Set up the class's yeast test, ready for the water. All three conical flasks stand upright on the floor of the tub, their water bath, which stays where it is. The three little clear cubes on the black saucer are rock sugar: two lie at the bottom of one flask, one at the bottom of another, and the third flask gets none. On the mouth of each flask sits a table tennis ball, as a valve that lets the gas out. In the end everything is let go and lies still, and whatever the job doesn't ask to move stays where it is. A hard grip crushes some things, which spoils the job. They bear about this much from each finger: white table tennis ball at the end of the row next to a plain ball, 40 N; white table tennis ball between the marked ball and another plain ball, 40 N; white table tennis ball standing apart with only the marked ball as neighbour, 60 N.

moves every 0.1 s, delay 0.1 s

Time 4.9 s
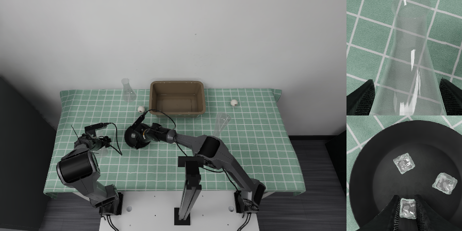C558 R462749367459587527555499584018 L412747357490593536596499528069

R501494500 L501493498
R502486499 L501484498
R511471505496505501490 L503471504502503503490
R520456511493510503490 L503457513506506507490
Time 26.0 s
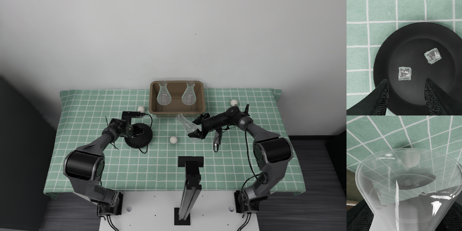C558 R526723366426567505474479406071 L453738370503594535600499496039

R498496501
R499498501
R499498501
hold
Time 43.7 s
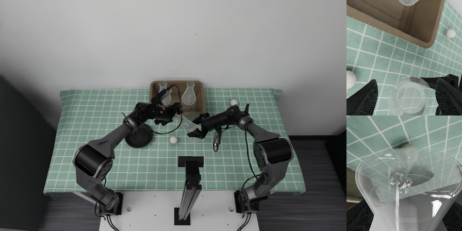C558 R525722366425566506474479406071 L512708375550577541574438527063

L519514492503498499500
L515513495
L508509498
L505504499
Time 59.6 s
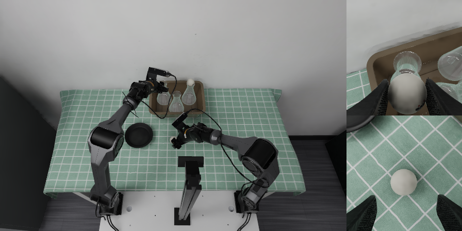C558 R511737363466589532568499573064 L487705423526567569594498466039

R487530510500500500495 L514510532
R485532511500500500495 L513517529
R484527512 L510522523
R486518511501500502495 L506521513
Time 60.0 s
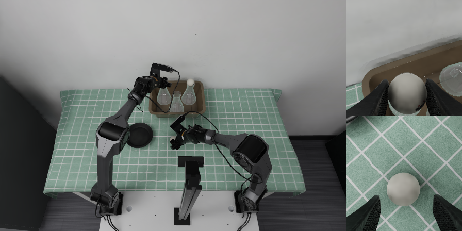C558 R508747365468589531568499573057 L491709432526567570594498466039

R489512509 L503518506
R492506506 L502511503
R494502504 L501505502
R495500503501500501494 L501505501500500500525
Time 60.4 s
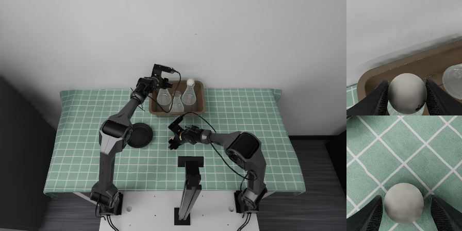C558 R506750366467589531568499573054 L492712433526567569594498466039

R496500503501500501494 L501506501499500500525
R496500503501500501488 L501505501499500500515
R496500503500500501488 L501505501
R496500502500500501491 L500504501
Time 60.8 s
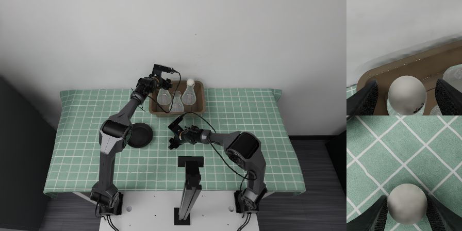C558 R506750367467589532568499573039 L492713433526567569594498466062

R498500501500500500495
hold
hold
R501492498500500500506 L499492497
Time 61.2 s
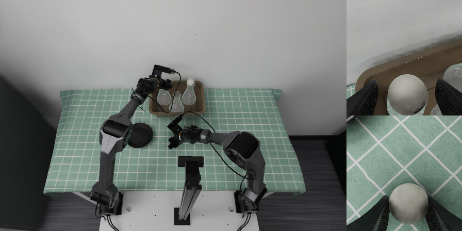C558 R505749367467589532568499573039 L492713433526568569594498466062

R503485497 L497486493
R507465495 L490472484500500500506
R511448495500501500500 L484459475500499500506
R511440507502503502500 L468459469499497500500
R510440518504505504500 L454464467498495501500
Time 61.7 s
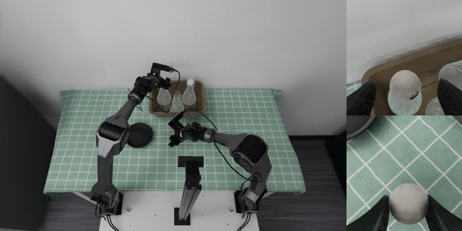C558 R506734368465587535569499573039 L487701426526567570594498467068

R511448538506508506500 L437479464498492501500
R512453552508511508500 L428490460497490501500
R515456561510512509500 L427499454497489500500
R518458564511513509500 L429501452498488500500
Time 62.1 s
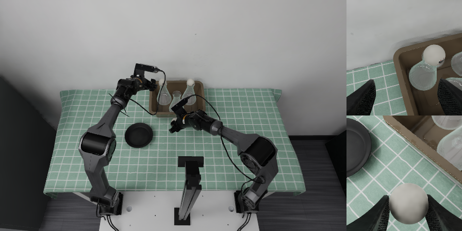C558 R508719382462580545576499565039 L467697414518570569597498477068

R521462562511512508500 L435504447499488500500
R522463559511512508500 L438507444500487500500
R519470545509509506500 L445512442500488499500
R516478532506507504500 L450516441500488499500
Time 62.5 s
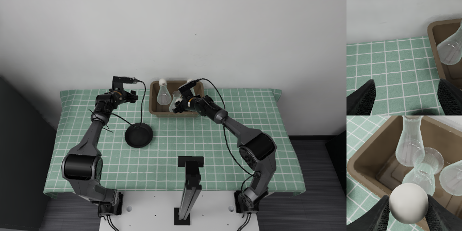C558 R514707401462571559583499555039 L446699396508571570600499491068

R510488517503504502500 L464514453500491499500
R506495509 L475511465500493500500
R504498504 L487506482501496500500
R504500503 L494503491
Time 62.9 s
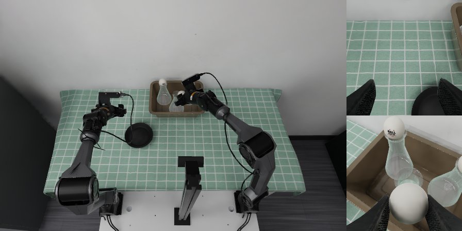C558 R515705405462569562585499553039 L437702383502571570600498499068

R505499503 L497501497
R505499503 L498501498
R504499502 L498501498
R502499501 L498501498
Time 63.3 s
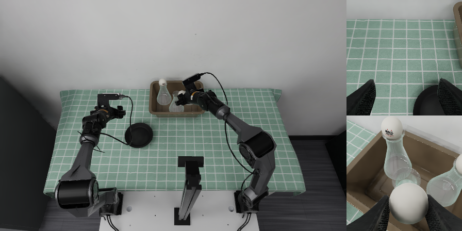C558 R516705405463569562585499552039 L436703382501571571600498500068

L498500498
hold
hold
hold
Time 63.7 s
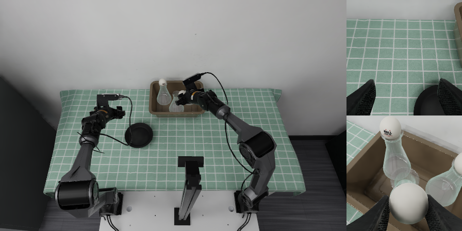C558 R516705405463569562585499552039 L436702382501570571600498500068

hold
R497501504
R494503508
R488508517
R483513523
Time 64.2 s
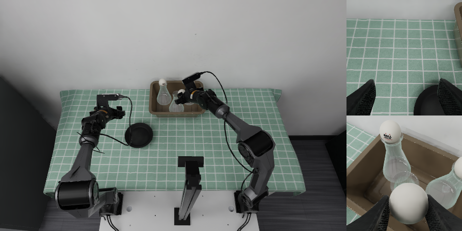C558 R514705408462568563585499552039 L436703382501571571600498500068

R484518520
R487522514
R492520506
R494516502
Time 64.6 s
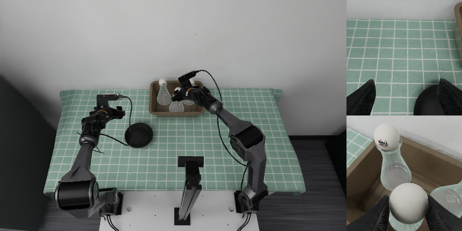C558 R511712414463569562586500551039 L436702382501570571600498500068

R495508500
R496505499
R497505498501498499526
R498505497500498499526
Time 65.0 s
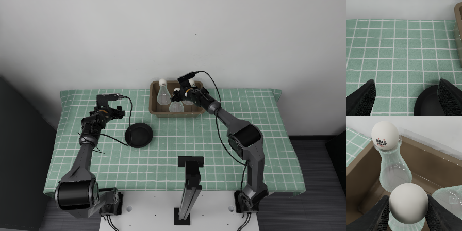C558 R510712415462568563586500551050 L436702382501570571600498500068

R498504497500498499514
R498504497
R500496494
R503489490
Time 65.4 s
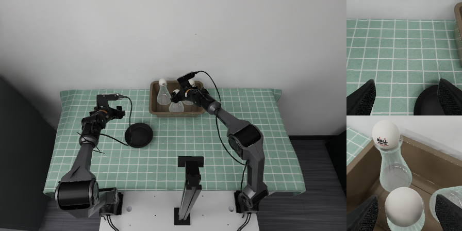C558 R510712415462568563585499552064 L436702382501570571600498500068

R509475480499499499506
R514462471499499499506
R522460460
R527463452
